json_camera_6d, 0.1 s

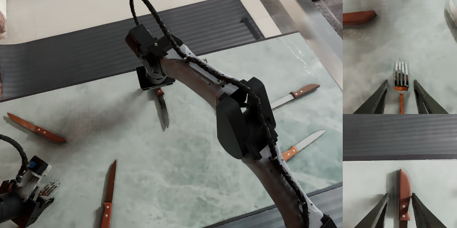R -53 -99 818, -11 14 98, 96 -23 14, 48. L -327 205 657, 22 7 97, 86 46 -23, 52. Camera 701, 0 -45 -89
{"right": {"position": [-0.053, -0.099, 0.818], "rotation": [-0.249, -0.962, 0.112, 0.963, -0.233, 0.137], "gripper": 0.048}, "left": {"position": [-0.327, 0.205, 0.657], "rotation": [0.462, -0.886, -0.041, 0.859, 0.458, -0.230], "gripper": 0.052}}

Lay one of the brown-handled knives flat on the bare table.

{"right": {"position": [-0.049, -0.105, 0.820], "rotation": [-0.237, -0.966, 0.101, 0.967, -0.225, 0.118], "gripper": 0.048}, "left": {"position": [-0.327, 0.205, 0.656], "rotation": [0.462, -0.886, -0.041, 0.859, 0.458, -0.230], "gripper": 0.052}}
